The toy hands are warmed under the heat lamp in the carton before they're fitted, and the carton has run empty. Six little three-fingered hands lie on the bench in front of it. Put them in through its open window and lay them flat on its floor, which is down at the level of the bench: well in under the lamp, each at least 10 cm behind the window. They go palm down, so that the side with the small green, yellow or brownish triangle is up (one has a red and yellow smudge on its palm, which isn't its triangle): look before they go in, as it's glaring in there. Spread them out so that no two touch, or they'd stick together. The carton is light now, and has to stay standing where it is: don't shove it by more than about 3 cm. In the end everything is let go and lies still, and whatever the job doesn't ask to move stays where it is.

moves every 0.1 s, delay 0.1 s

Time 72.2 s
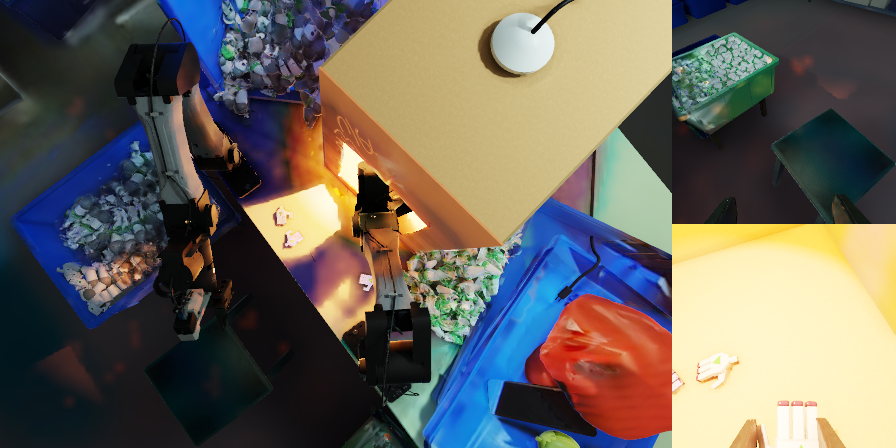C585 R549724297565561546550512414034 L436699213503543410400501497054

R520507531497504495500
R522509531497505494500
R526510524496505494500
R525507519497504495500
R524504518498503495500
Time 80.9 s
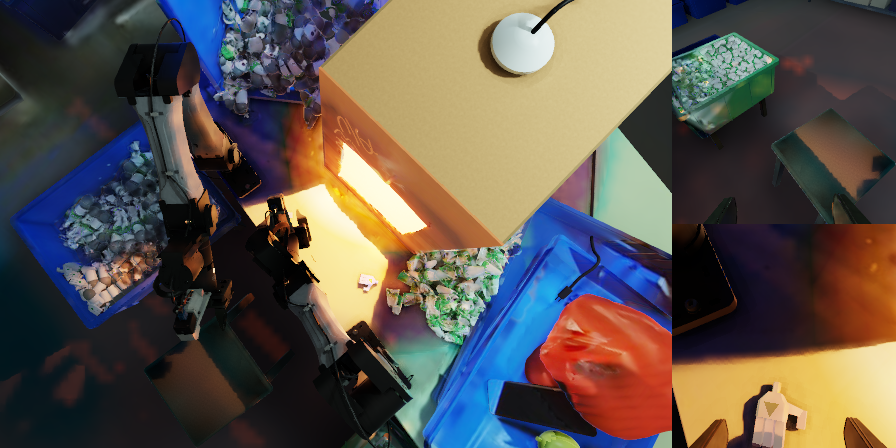C585 R469730276487571569598500519067 L436699213503543410400501497054

R500503489
R500503489
R500500492
R499496496
R499494499
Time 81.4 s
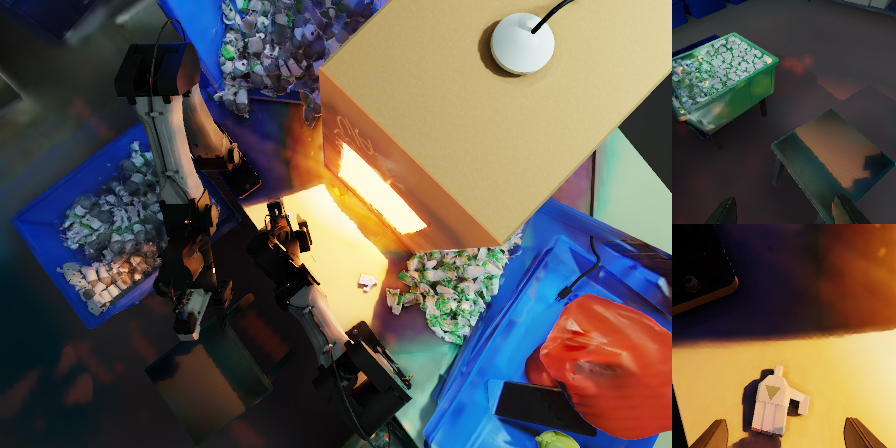C585 R469732273486572568598498521067 L436699213503543410400501497054

R499495500
hold
hold
hold
R499506503
R498512506
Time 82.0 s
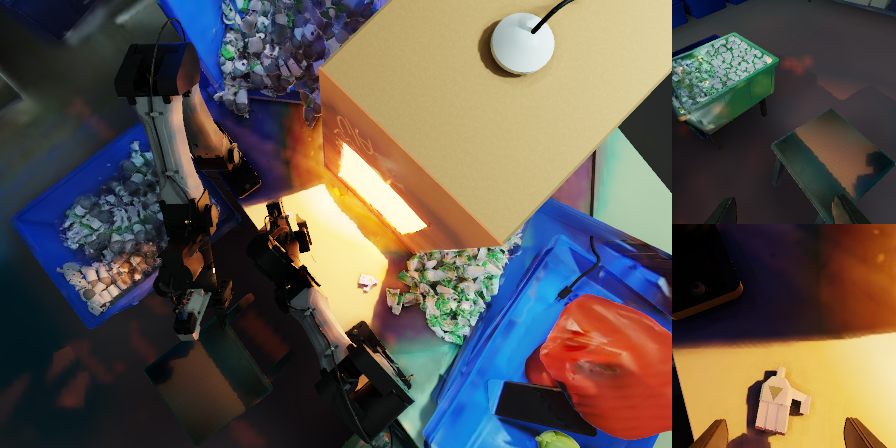C585 R469730273485571569598499522067 L436699213503543410400501497054

R498518508
R500525507497499497500
R502525505496499497500
R501521506497500498500
R502518507
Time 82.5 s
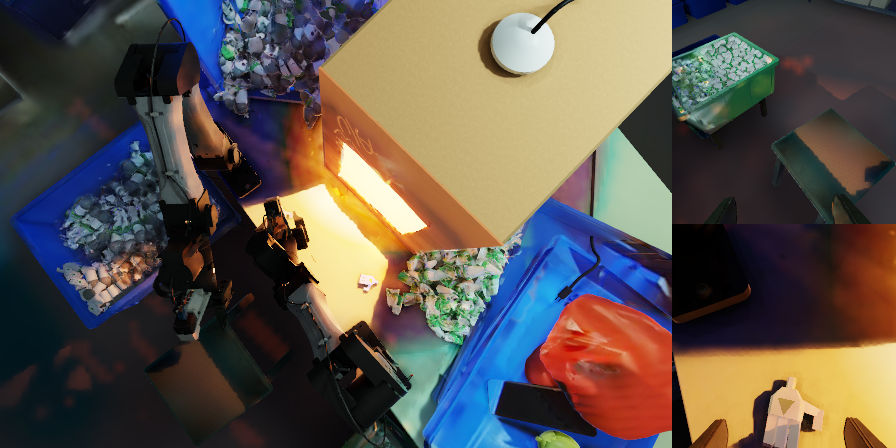C585 R466733275483570569597500524067 L436699213503543410400501497054

R503519508498501498500
R504516508
R504515508
R504516508
R504515508
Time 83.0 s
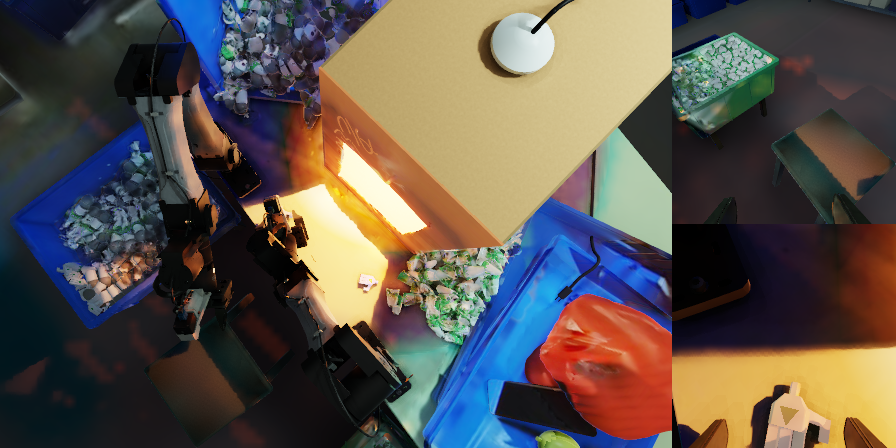C585 R466736276483570569597500525067 L436699213503543410400501497054

R504513507498502499500
R504510506
R503508506
R503509506
R503508506
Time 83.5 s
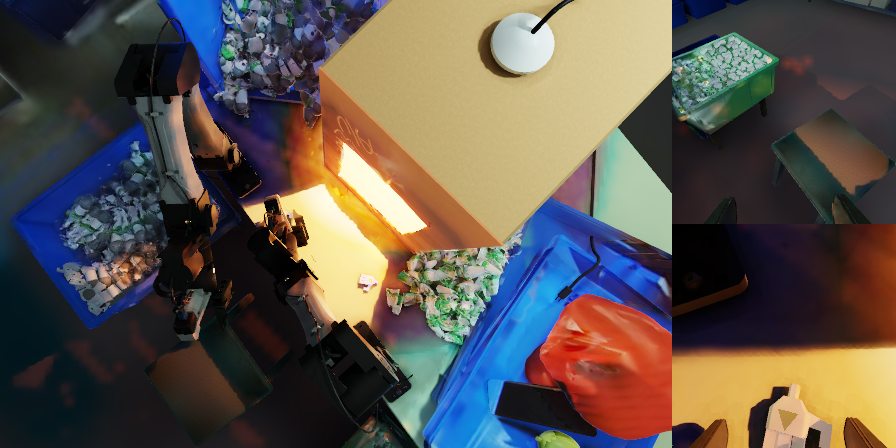C585 R466738277483571569597499525067 L436699213503543410400501497054

R502506506
R500501505
R499500504
hold
hold
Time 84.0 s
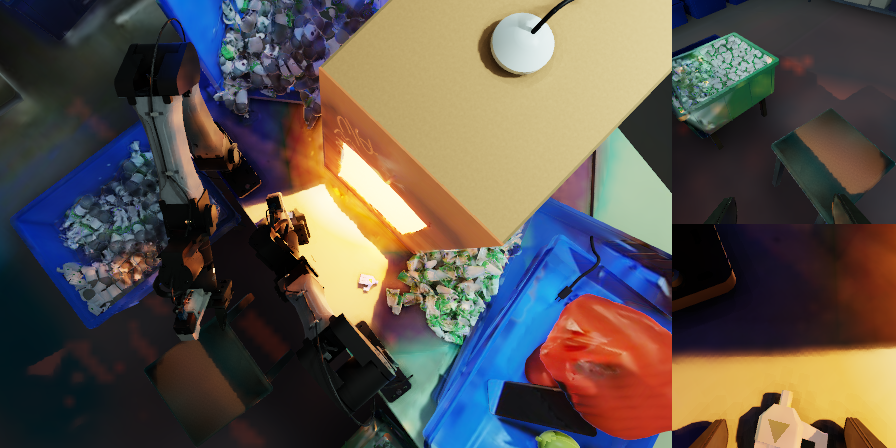C585 R467740278484571568597499523067 L436699213503543410400501497054

hold
hold
R500500500500500500495
R500500500500500499495
R501500500500500499490
R501500499500500500490
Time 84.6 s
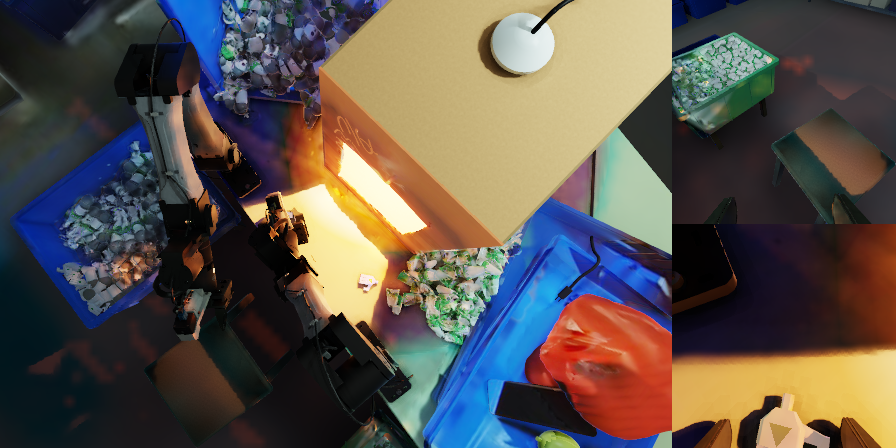C585 R467740278484571568597499523060 L436699213503543410400501497054

R501500499500500500490
R501500499500500500490
R501500499500500500490
R501500499500500500490
R501500499500500500490
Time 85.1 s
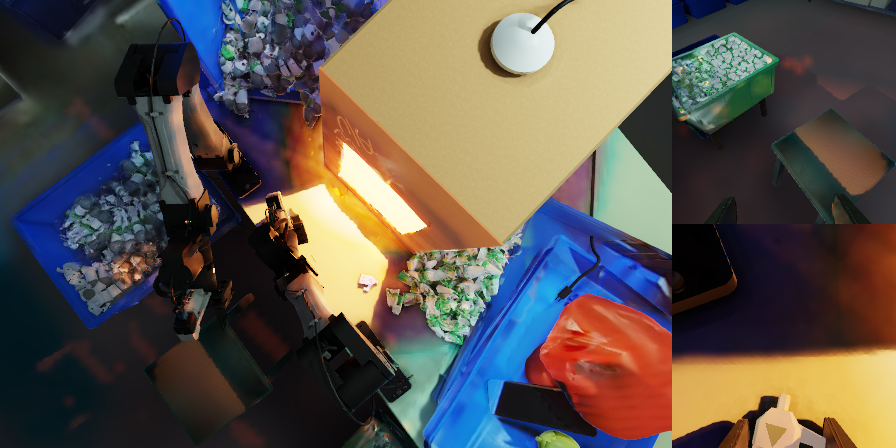C585 R467740278484572568597499523042 L436699213503543410400501497054

R501500499500500500490
R501500499500500500495
R501494499500500500495
R501488499500500500495
R505475501500503500505
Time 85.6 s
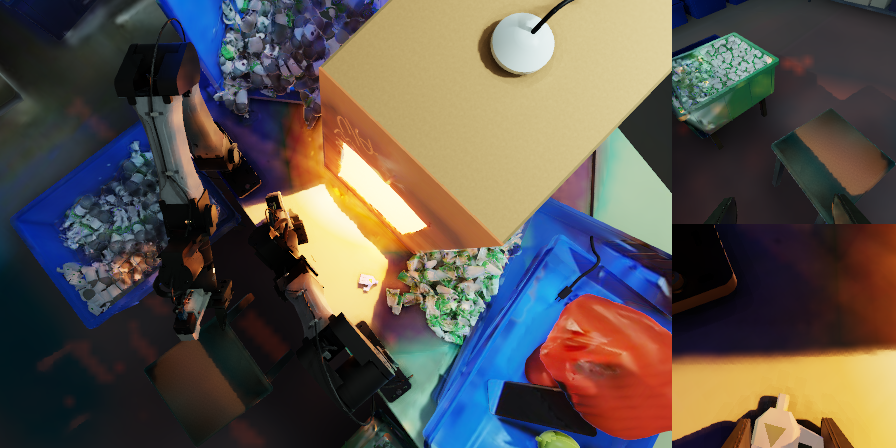C585 R467740278485572568597499523040 L436699213503543410400501497054

R507463504501506500500
R516455512504514502500
R523449519508521504500
R532450521510526503500
R537453519510529502500
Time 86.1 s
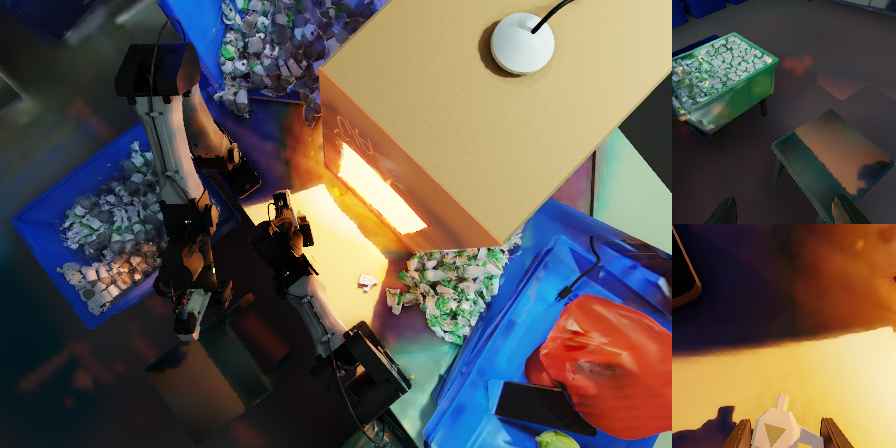C585 R474732277496576565599495512040 L436699213503543410400501497054

R540453517510530502500
R542452517512530502500
R542452516513528502500
R542455515514527501500
R533461512513521500500
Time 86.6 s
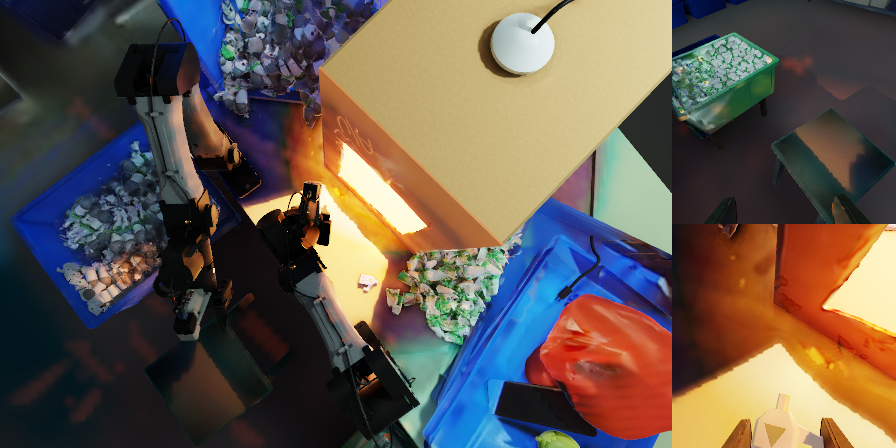C585 R491722281522573565597492477040 L436699213503543410400501497054

R533464512513520500500
R536464512512520499500
R536465511512519499500
R537467514513519500500
R539471516512518499500
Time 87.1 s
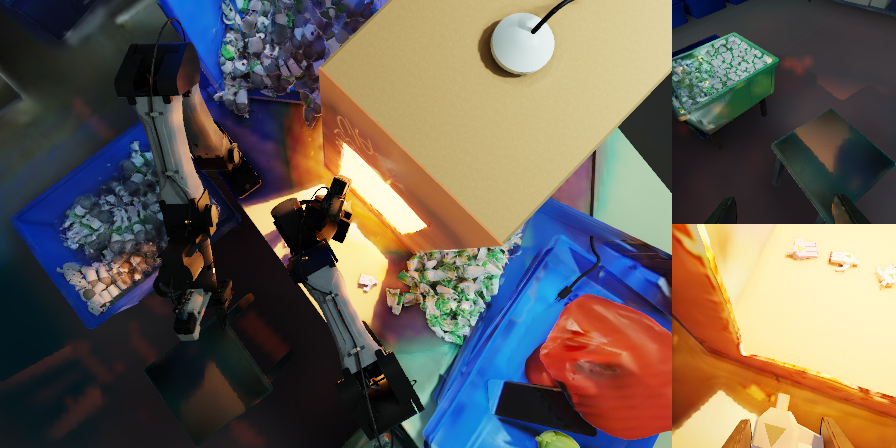C585 R505715284539567563588492454040 L436699213503543410400501497054

R543473518511519499500
R530477513509513499500
R529488511507511499500
R532499509505510500500
R540504510504511501500
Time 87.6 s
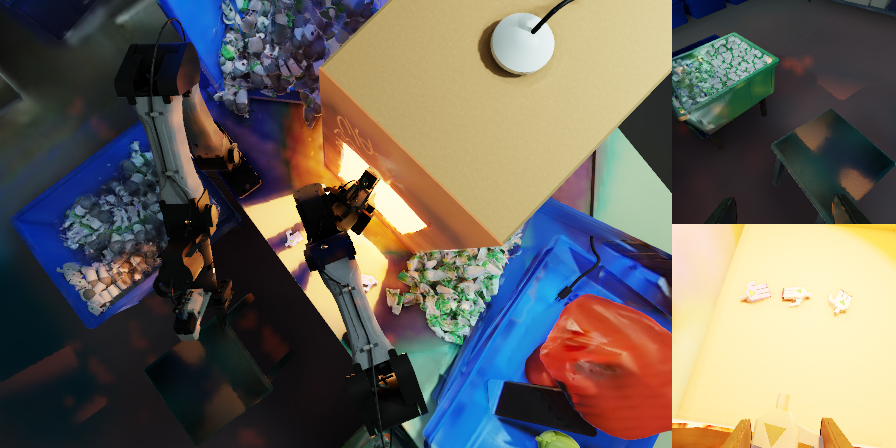C585 R519710289551562560578497437040 L436699213503543410400501497054

R532509505501508500500
R528519503497505500500
R527527503495503502500
R533533503493502503500
R524528500493501502500
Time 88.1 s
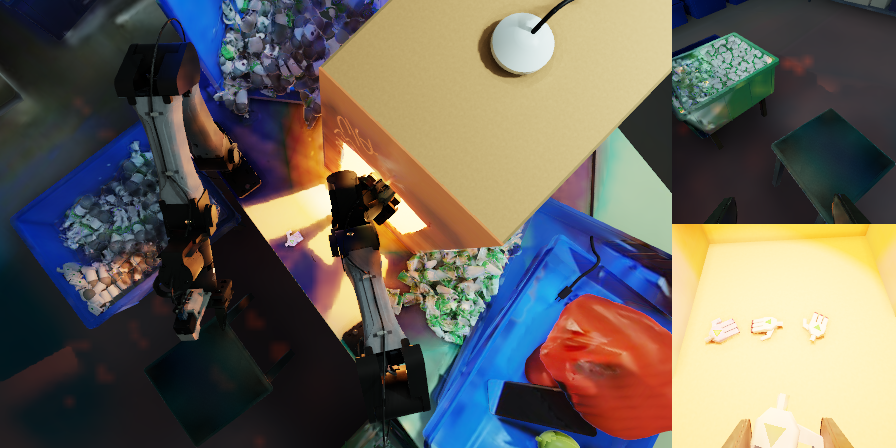C585 R534713294556561556569503428040 L436699213503543410400501497054

R519528507492499502500
R517528516493498503500
R521530524493498504500
R514516523497498503500
R507511526498497503500
